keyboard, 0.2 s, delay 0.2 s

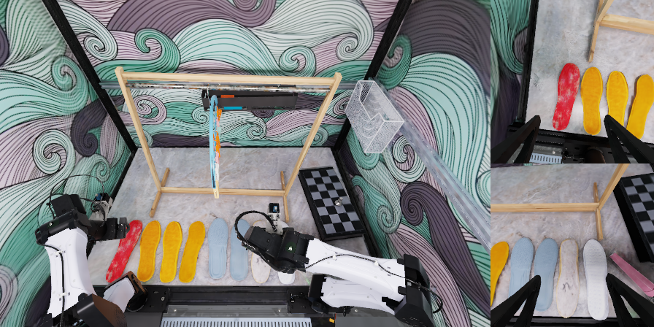R 81 713 308, -2 72 69, 100 3 0, 89. L -460 712 313, -5 91 41, 99 0 13, 90. Camera 877, 0 76 65, 100 1 0

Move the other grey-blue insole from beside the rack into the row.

R> d16 r7 w4
